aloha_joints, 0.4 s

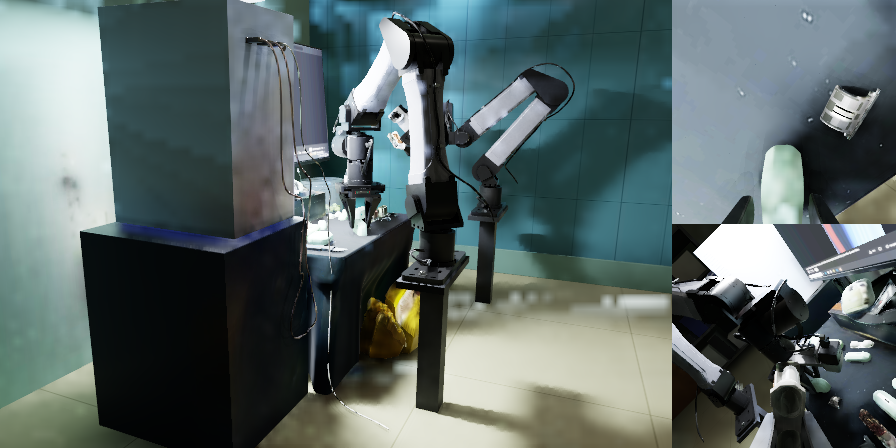R joints 5 51 10 38 -65 38, 209 -131 196, 34 94 -1, 71 -26 -66, 15. L joints -42 100 63 -52 1 10, 225 113 26, 0 0 -100, -79 -62 0, 34. Camera -209 1203 270, 40 -89 -21, -91 -41 0
[-0.725, 1.752, 1.102, -0.910, 0.014, 0.179, 0.37, 0.090, 0.889, 0.182, 0.664, -1.134, 0.662, 0.17]

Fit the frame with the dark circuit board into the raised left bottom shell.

[-0.723, 1.759, 1.099, -0.909, 0.018, 0.181, 0.37, 0.090, 0.889, 0.182, 0.664, -1.134, 0.662, 0.12]
